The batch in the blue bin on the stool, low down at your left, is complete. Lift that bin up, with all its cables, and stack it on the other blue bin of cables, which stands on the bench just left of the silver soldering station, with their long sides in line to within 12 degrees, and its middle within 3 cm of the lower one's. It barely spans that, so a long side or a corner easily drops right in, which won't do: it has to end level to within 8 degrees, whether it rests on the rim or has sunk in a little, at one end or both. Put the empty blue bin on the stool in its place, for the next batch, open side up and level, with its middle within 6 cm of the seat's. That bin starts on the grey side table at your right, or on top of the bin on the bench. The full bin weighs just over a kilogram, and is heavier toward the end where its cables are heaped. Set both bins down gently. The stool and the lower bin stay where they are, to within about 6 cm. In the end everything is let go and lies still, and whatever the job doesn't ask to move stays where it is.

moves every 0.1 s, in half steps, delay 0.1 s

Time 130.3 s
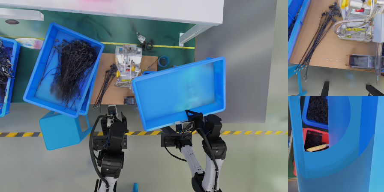C600 R591715207476587544477451584010 L494698210500584554600496506064

L610442491518484454505
L604448491516484457500
L600450495514484459500
L595466501510488463500
L589482507506492470500
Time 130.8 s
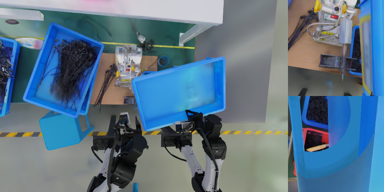C600 R591715207476587544477451584010 L511691206508577563597480512069

L577494509501496476500
L568500509498498479500
L555498508497500480500
L550498506495504482500
L548500504494506483500
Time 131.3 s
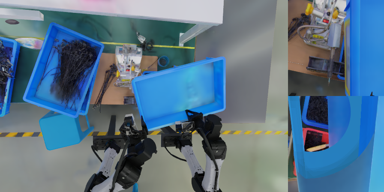C600 R591715207476587544477451584010 L515690207507575566596477516069

L551500504494508483500
L551500504494508483500
L550500503494510483500
L542498502494508483500
L531494496495508485500
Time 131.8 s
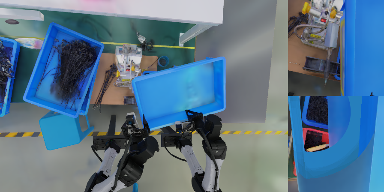C600 R591715207476587544477451584010 L518691208508575565595475517069

L522492494497506489500
L514496494498506493500
L507498498
hold
hold
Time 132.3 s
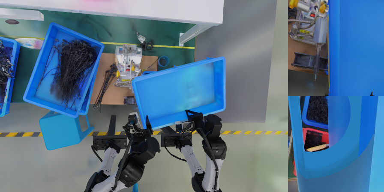C600 R591715207476587544477451584010 L522691207515576564594469514069

hold
L496500502
L496500502
hold
L501522520
L504544539
L501570545495500506500
L500578538492502509500
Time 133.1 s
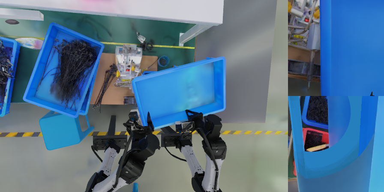C600 R591715207476587544477451584010 L524694213516573566593466514069

L499564527493502507500
L501560523492502506486
L501554520492502506486
L499554518492502506493
L499552516492502506500
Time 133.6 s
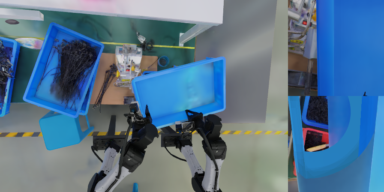C600 R591715207476587544477451584010 L525701219516573567593467513055

L498544511492502506500
L497540509492502506480
L497540509492500506480
L497542509492500506490
L497544509492500506500
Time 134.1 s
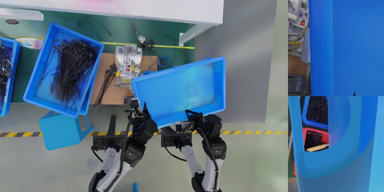C600 R591715207476587544477451584010 L526703221517573566593467513036

L496540507492500506500
L494534503493500504500
L493530502493500504500
L493528499493500504500
L493528499493500504500
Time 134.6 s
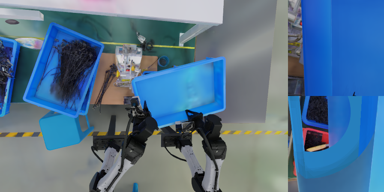C600 R591715207476587544477451584010 L526705223517573566593467513035

L493528499493500504500
L493528499493500504500
L494520497496500504500
L499512499
L499506499
hold
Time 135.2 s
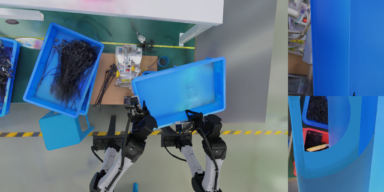C600 R591715207476587544477451584010 L525708222515575564594469514035

L500502500499500501465
L500502500500500500465
R497498500 L497502500499500501489
R494498497 L496498499500500500492
R494498497 L499496499500500500492
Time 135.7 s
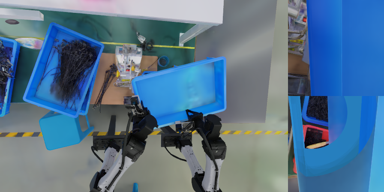C600 R592715207478587544476452584010 L526709223515576564594470514009

R494498497 L497496497500500500492
R494498497 L497496500
R494498497 L499496499
R494498497 L499496499
R494498497 L499496499
R496496499 L499496499
R496498499 L499496499
R494498500 L497496500
R494498500 L497496500
R494496500499500504514 L497496500
R494496500499500504509 L499496499
R497498500499500501506 L500494500
R513508504497504492500 L514484505508502494492
R517512505497506489500 L517482502507504493492
R519512504497506489500 L516484501507504493492
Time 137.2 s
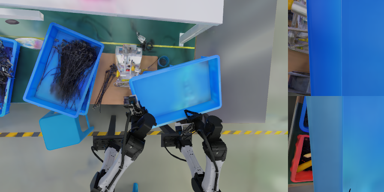C600 R589713207471584545478448583019 L522711223511577563595474516009

R517512505497506489500 L516486498504502493492
R516510504497506489520 L514488497504502493492
R514510502495504490520 L510488495501502493492
R511512500496502493510 L508490497500500492492
R507512498496502496500 L504490498501496490492
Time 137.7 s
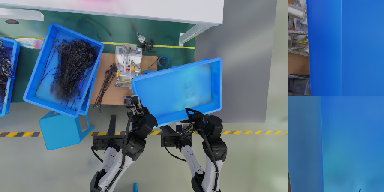C600 R590713208475585546478449583038 L524710223511577563596475513009

R503508497 L503490500500496492492
R498508496 L501490499501496493492
R505480480501504501500 L500488500501496493492
R510454463507508501500 L499488501503496494492
R514426453513514501500 L497488503503496494492
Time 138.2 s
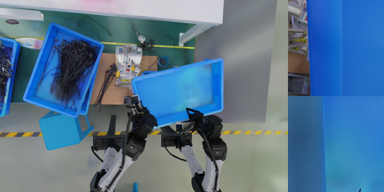C600 R591713206478587545479451584038 L525711222513577562595473513009

R517408450520516502500 L496488502503496497492
R520410450520520502500 L496488502
R521418451517520502500 L497488503
R517446467511514502500 L496488502
R511472483509510503500 L497488503
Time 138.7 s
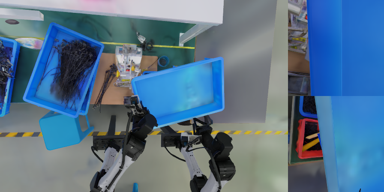C600 R595695196482581556487441580038 L525711222514577562595472515009

R504494493 L499490501
R501498493 L499490501
R501498493 L499490501
R500498494 L499490501
R500498494 L499492501
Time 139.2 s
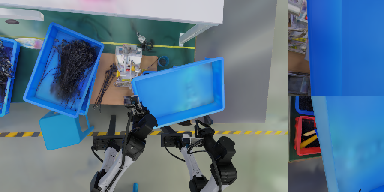C600 R595695196483580557489440580038 L525710222514577562595471515009

R500500494 L497494500
hold
hold
hold
hold
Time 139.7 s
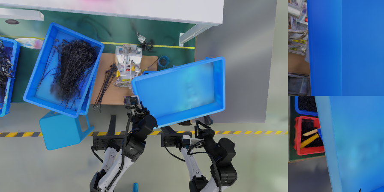C600 R595694195483579558490440579038 L525709222514576564595471514009

L484500496500498500492
L470500491499494499492
L427494478496488496492
L393496468493480493492
L370500460490476493492
L368510456487476490492
L385528455483482492492
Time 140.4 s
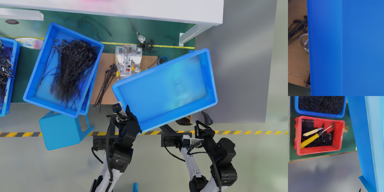C600 R595694195483579558490440579038 L500701216505574567589466531009

L403540461480490492492
L421546467478496491492
L431550468478500488492
L437548471480502486492
L441544472483504484492
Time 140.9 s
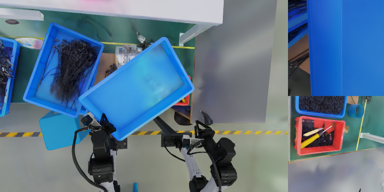C600 R595694195483580558490440579038 L477701208493577564580467549009

L444542475487504482492
L447540478489506479492
L443538482491504478492
L440540485491504475492
L432538485495504473492
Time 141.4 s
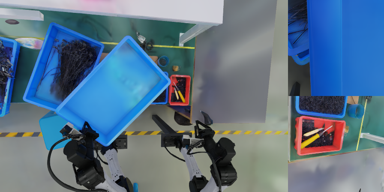C600 R595694195483580558490440579038 L455704197482581556570470565009

L424536481499502472492
L423536471502498472492
L421536467508498471492
L422540454512494470492
L422542446515492470492
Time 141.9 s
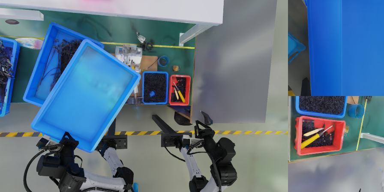C600 R595694195483580558490440579038 L431706183473584547554473580009

L427544434519490471492
L428544427523490472492
L431544421529488472492
L431546421532488475492
L435550420536488476492
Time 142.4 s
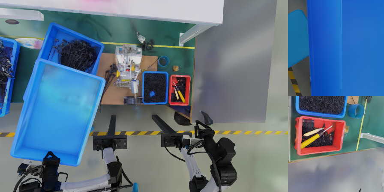C600 R595694195483580558490440579038 L413710159466586538533473591009

L442554418539490479492
L454560415539492482492
L462564415542494485492
L476570412542496487492
L483576410542498490492
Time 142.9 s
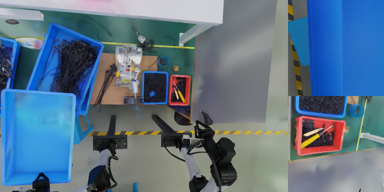C600 R595694195483580558490440579038 L401717130463587532513471595009

L491580407544502492492
L496584405544504494492
L497588407545504496492
L496590408544502497492
L492598424542502499492
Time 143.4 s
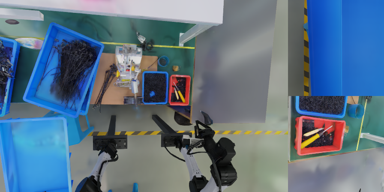C600 R595694195483580558490440579038 L399728097463588529502469595009

L488606437541502500492
L482624464538502500492
L477638478535502500492
L473658505532502498492
L477674528532502492492
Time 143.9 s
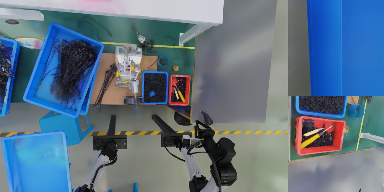C600 R595694195483580558490440579038 L393746073460588524499474597009

L482690554532502486492
L490706578535502481492
L489720599535504478492
L493726606535504478492
L506732613536502476492
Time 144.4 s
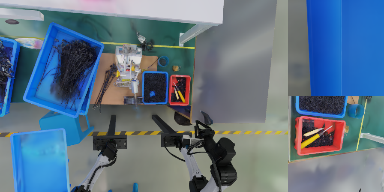C600 R595694195483580558490440579038 L382772069458590512500487599009

L516734617535500475492
L531736628537500475492
L540736636537502475492
L551730647542504476492
L563722652543504475492
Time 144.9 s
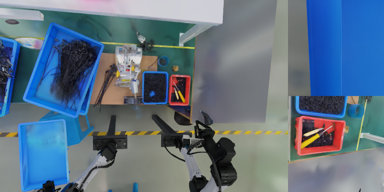C600 R595694195483580558490440579038 L374802074458591506498492600009

L571708649545504476492
L574694643543504477492
L576668632542504479492
L579648623542504479492
L575624607535508481492
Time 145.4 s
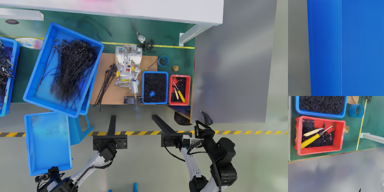C600 R595694195483580558490440579038 L373828085460591510495487599009

L572606593531510482492
L569590581525512482492
L565582574522514485492
L563576570519514485492
L566574570519514485492
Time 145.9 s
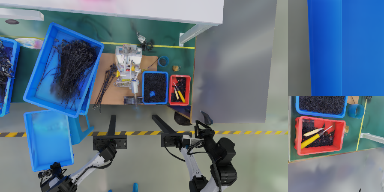C600 R595694195483580558490440579038 L374834089461591514493482598009

L566572570519514482492
L567572569519514482492
L567572569519514482492
L567572569519514482492
L563566565518514484492
L553550552512512487492
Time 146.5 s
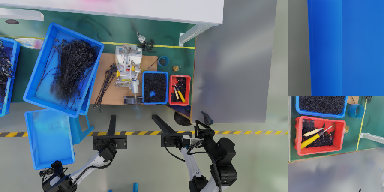C600 R595694195483580558490440579038 L377838091463591518493478597009

L538530538508512491492
L531520526504508493492
L532520522504506493492
L530520520504504493492
L530520520504504493492
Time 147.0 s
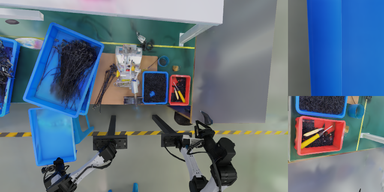C600 R595694195483580558490440579038 L379841095465591521496476597009

L530520520504504493492
L527518518504504493514
L525516515504504493510
L522512512504502493522
L518512498498498490514
L515510492498496490513
L511510486495496490506
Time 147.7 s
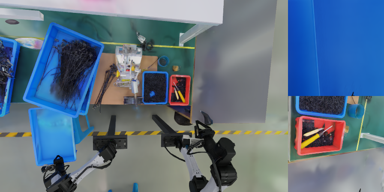C600 R595694195483580558490440579038 L379840098464589527500472596034

L516484474494496492507
L524460465491496492505
L530436457490494493507
L528412450489494498505
L524396440487494499507
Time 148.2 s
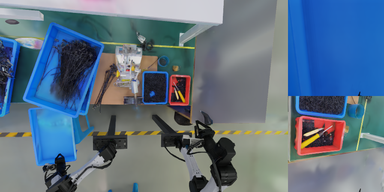C600 R595694195483580558490440579038 L383838100469590530500468595046

L522394436486494500505
L528400438487494499507
L532406442487494499505
L527434451489494498500
L519458460489494498500
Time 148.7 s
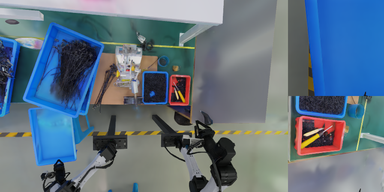C600 R595694195483580558490440579038 L386821094467590530501469595056

L516476468490494496500
L518482473490492493500
L516482471489492495500
L515480470489492495500
L510482469490492496500
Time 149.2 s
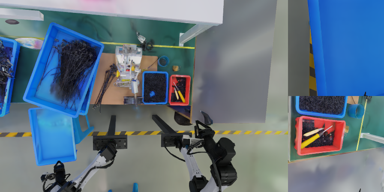C600 R595694195483580558490440579038 L387819093467590529501470595056

L506488473491494497500
L505496486496496496500
L506502497
hold
hold
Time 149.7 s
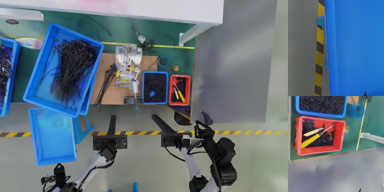C600 R595694195483580558490440579038 L389816089468592524498474596056

hold
hold
hold
hold
hold
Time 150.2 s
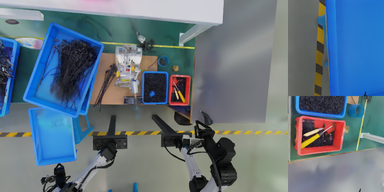C600 R595694195483580558490440579038 L389816089468592524498474596056

hold
hold
hold
hold
hold
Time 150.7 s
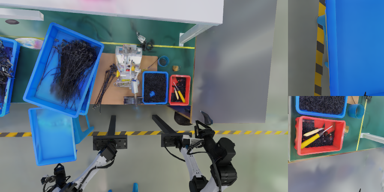C600 R595694195483580558490440579038 L389816089468592524498474596056

hold
hold
hold
hold
hold
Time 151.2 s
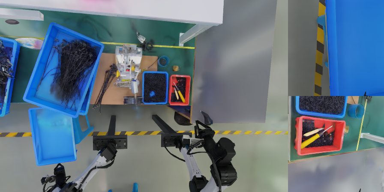C600 R595694195483580558490440579038 L389816089468592524498474596056

done
